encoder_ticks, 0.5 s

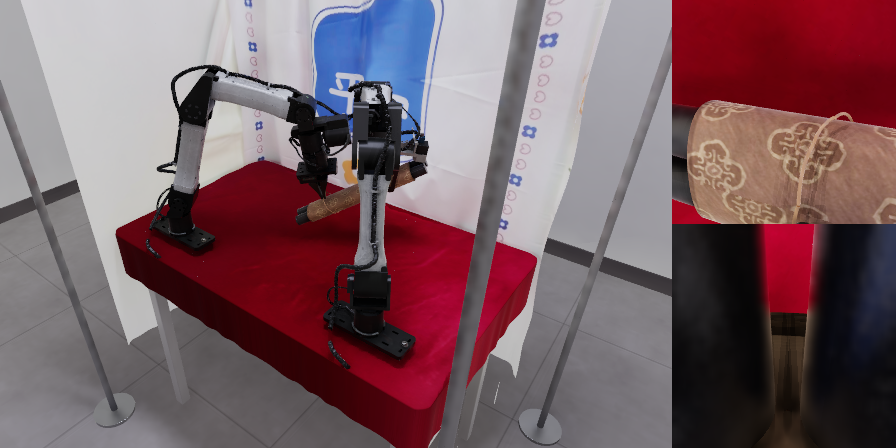R joints 34 107 101 -78 18 91, 335 -144 190, 25 -19 -95, -83 -55 -11, 64. L joints -54 107 91 -65 -6 -88, 243 5 139, 19 -7 -98, 55 -82 16, 2. Camera -669 -731 788, 67 51 -54, 61 -80 0
2437,3261,3198,1157,2247,3078,64,1431,3264,3083,1314,1977,1047,2

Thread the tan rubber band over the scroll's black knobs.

2437,3261,3198,1156,2248,3079,23,1431,3213,3029,1500,1984,1066,0
